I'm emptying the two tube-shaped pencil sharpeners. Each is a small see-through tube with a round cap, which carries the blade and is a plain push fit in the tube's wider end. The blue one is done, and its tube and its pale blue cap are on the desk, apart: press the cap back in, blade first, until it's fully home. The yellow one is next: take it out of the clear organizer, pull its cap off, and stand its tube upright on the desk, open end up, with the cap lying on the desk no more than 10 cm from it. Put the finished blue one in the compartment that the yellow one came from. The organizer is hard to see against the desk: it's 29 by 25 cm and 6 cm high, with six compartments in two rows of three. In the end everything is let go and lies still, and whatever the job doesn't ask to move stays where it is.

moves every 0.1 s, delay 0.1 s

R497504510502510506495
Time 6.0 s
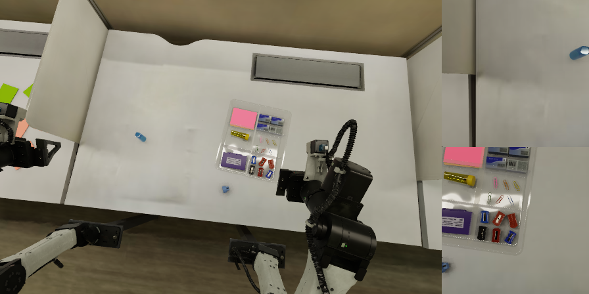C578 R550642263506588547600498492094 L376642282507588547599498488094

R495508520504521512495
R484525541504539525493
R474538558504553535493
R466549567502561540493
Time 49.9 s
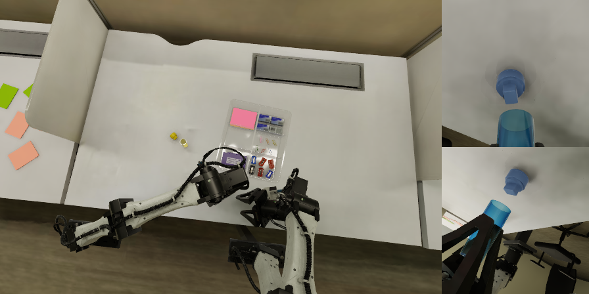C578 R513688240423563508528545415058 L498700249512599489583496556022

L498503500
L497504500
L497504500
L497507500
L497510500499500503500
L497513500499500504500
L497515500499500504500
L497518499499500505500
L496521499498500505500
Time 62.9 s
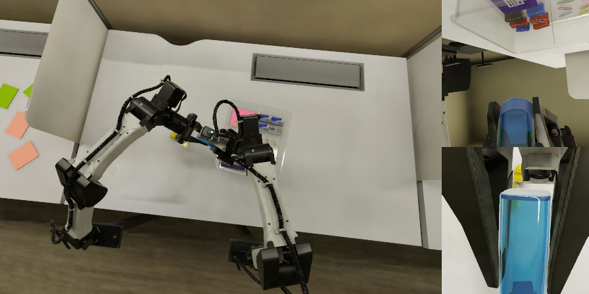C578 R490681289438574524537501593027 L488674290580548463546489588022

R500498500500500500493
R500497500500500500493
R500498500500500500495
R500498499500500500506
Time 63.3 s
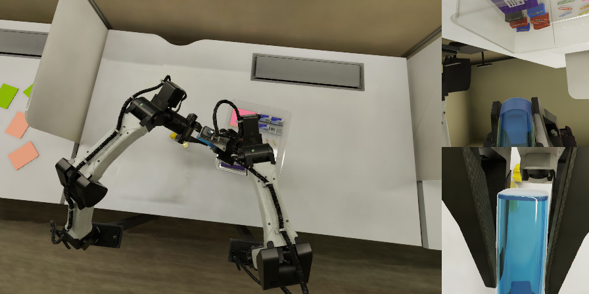C578 R491681289438575524537501593025 L488674290580548463547490588022

R500498500 L500499500500500500531
R500498500 L500499500500500500531
L500499500500500500518
hold
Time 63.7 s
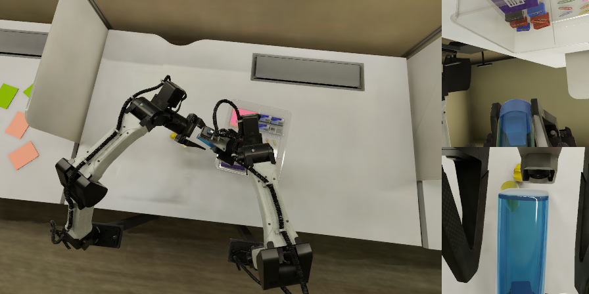C578 R491681289438575523537502593025 L488674290580548463547490588051

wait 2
R501498499 L495496503501499500500
R503496497 L489493505501498500500
R510494496500499498500 L476484511501494499505
R516491495501499496500 L463476517502491499505
R534498505503498484500 L456463519504489497500
R552508516505498473500 L455444519509489495500
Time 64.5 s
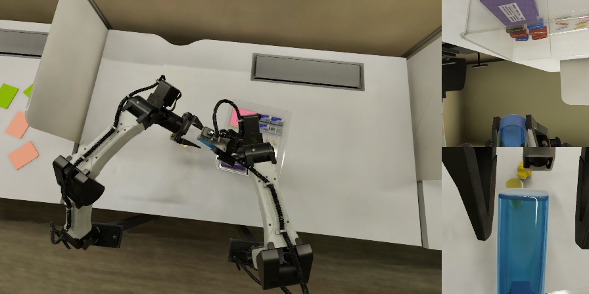C578 R493680288440577522535501594025 L480677295581549467540495591056

R571523531505497458500 L466441511511492494500
R583542538502495447500 L476449505510495495500
R574553531496495451500 L486466499506498497500
R563553521492495460500 L492479496503499498500
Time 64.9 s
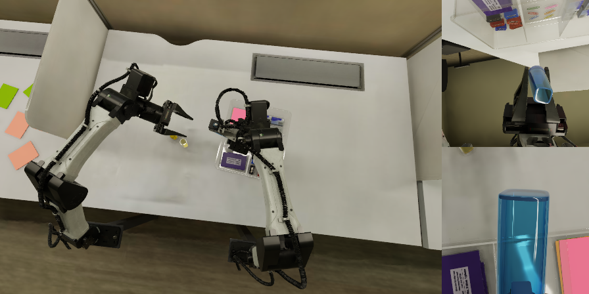C578 R508684300467590527530483594025 L472666300585547477533487593056

R543541508491497474500 L493482496503499499500
R529531502493498484500 L493482496503499499500
R519518498495499491500 L494482496503499499500
R515510497497500494500 L494482496503499499500
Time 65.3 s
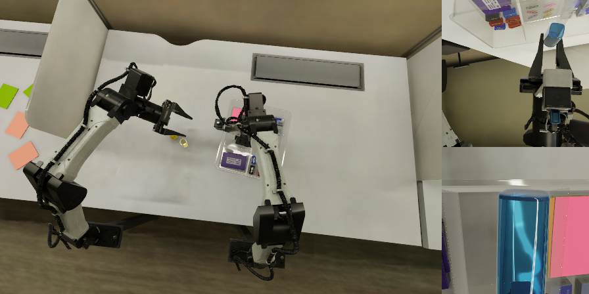C578 R518696304488597519521484596025 L472666300585547477533486593056

R513507497497501495500 L494483496503499499500
R513507497497501495500 L495485496
R513507497497501495500 L497492498
R513507497497501496500
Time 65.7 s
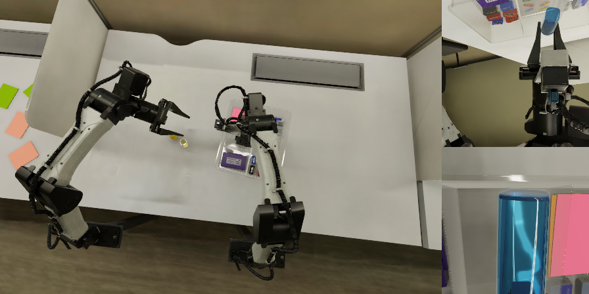C578 R518696304489598519520484597025 L471661299586546479532483593056

R511506497497501496500 L500505500
R508504498498501497500 L500506500
R503502499 L500505500
L501505500
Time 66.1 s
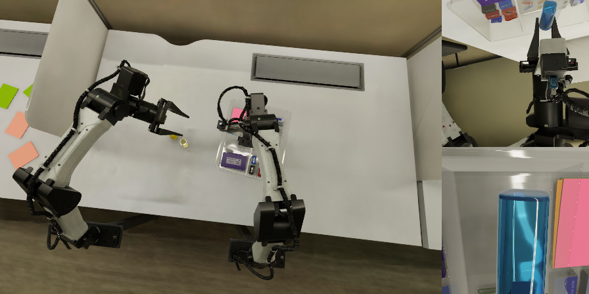C578 R521698303492598516521485597025 L470660299586546480532482593056

L501504501
L501503501
L501503501
L501503501
L501503501
R499505500499500501500 L501503501
R500510499498500500500 L501503501
R500520498495500500500 L501503501
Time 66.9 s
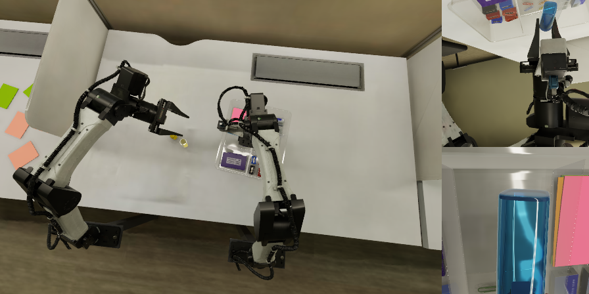C578 R522699303493599516521486597025 L470660299586546480532482593056

R500528498493500500500 L501503500
R500534498492500500500 L501502501
R500536499491500500500 L501502501
R500530501493500500500 L500503501
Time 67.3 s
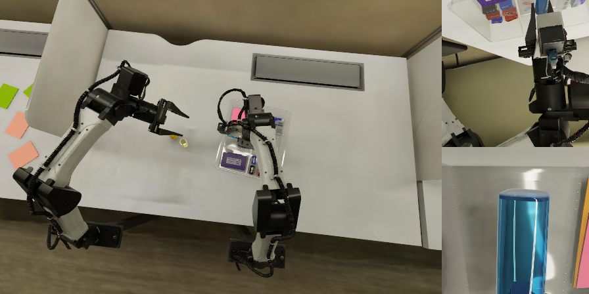C578 R522708302494600507521494598025 L470660299586546480532482593056

R499524502495500500500 L500502500
R500515500497500500500
R500509500
R500504501
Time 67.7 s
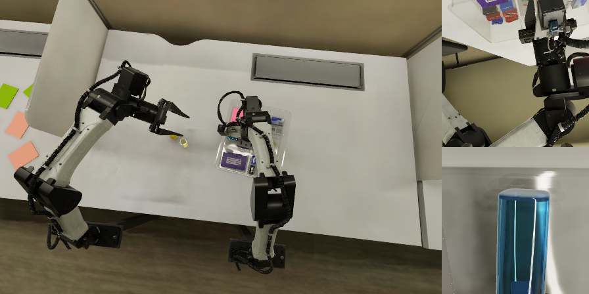C578 R522716302494600500521501598025 L470661299586547479532483593056

R499503501
R500502501
R500503501
R500502501
R499503501
R500502501
R500502501
R500503499
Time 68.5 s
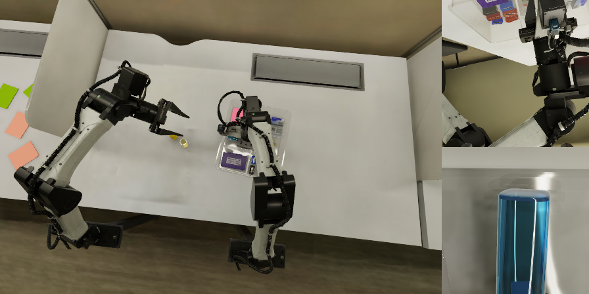C578 R522716302494600501521500598025 L470661299586547479532483593056

R500503499
R500502498
R500502497
R500502497
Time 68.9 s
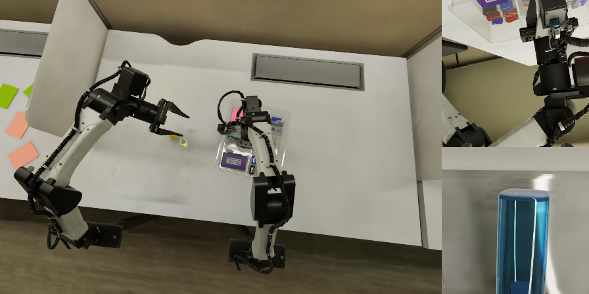C578 R522716303494600502521499598025 L470661299586547479532483593056

R500502497
R500502497
R500502498
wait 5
R500499499499500500515
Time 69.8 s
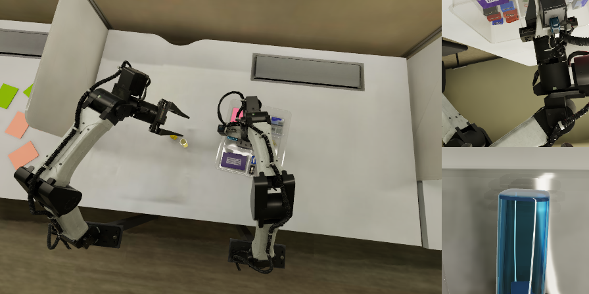C578 R522717302494600501521500598025 L470661299586547479532483593056

R500499499499500500515
R500499500499500500510
hold
R500498500
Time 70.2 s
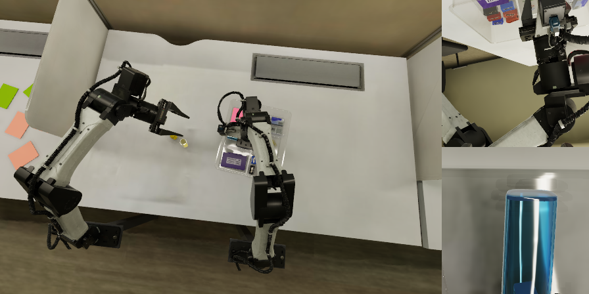C578 R522717302494600501521501598039 L470661299586547479532483593056

R500497500
R499491500501500501500
R500486501503500501500
R500471502507500501500
R499456502510500501500
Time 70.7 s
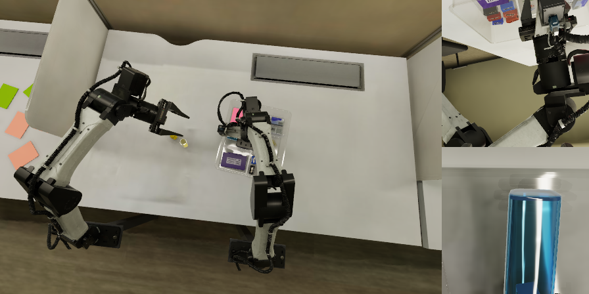C578 R522717302494600500521501598039 L470661299586547479532483593056

R499436503516500502500
R499420502520500502500
R500427501518500502500
R500442499515500502500
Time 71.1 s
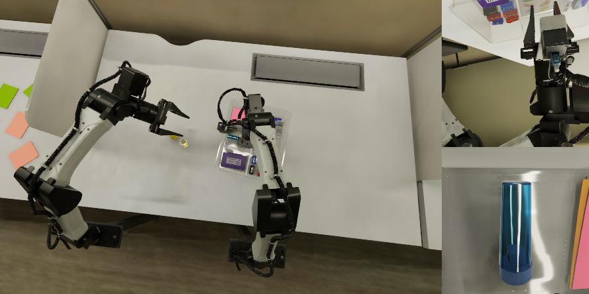C578 R522703303493599512521489597039 L470661299586547479532483593056

R500467497508500501500
R500482496505500501500
R500486497503500501500
R500486497504500501500
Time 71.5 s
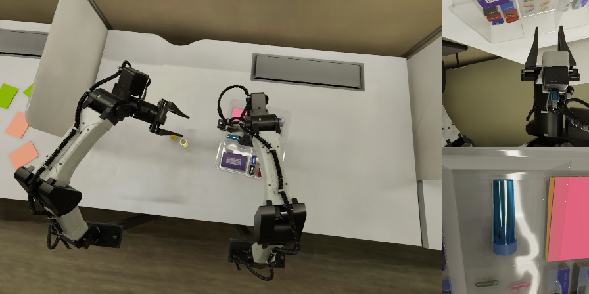C578 R522695303493598519521483596039 L470661299586547479532483593056

R500486498504500501500
R500485499505500501500
R500486500505500501500
R499488501504500501500
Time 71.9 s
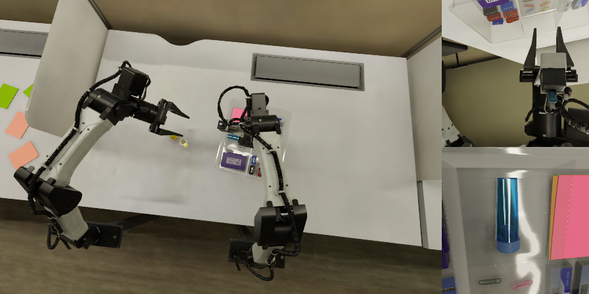C578 R522694302493598519521483596039 L470661299586547479532483593056

R499493503503500501500
R499499502
R499502502
R499502501
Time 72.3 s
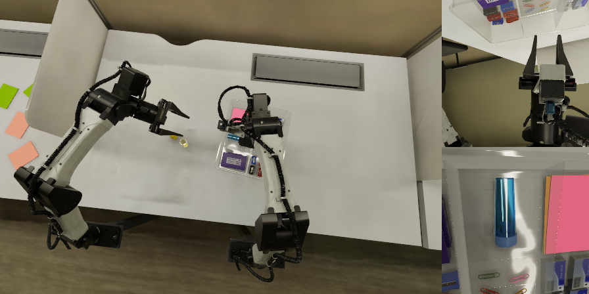C578 R522692302492597521521481596039 L470661299586547479532483593056

R500502501
R500502501
R500501502
R500501502
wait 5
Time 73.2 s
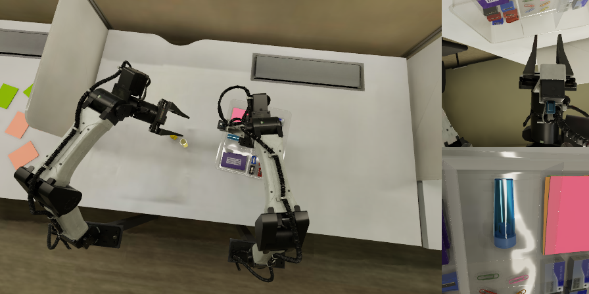C578 R522691303492597522521480596039 L470661299586547479532483593056

hold
hold
hold
hold
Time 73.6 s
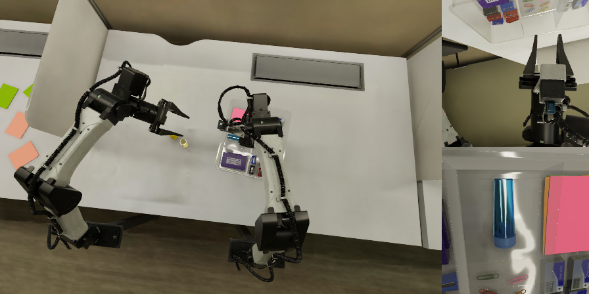C578 R522691303492597522521480596039 L470661299586547479532483593056

hold
hold
hold
hold
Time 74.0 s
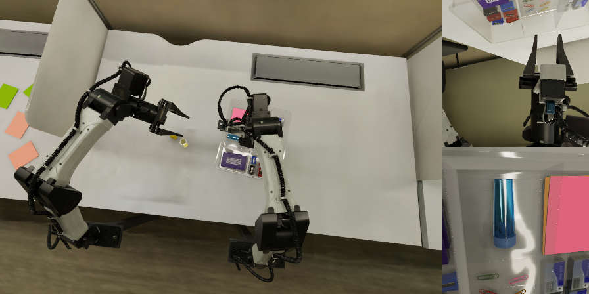C578 R522691303492597522521480596039 L470661299586547479532483593056

hold
hold
hold
hold
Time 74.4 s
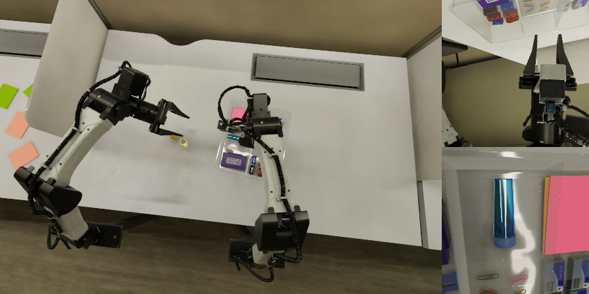C578 R522691303492597522521480596039 L470661299586547479532483593056

done
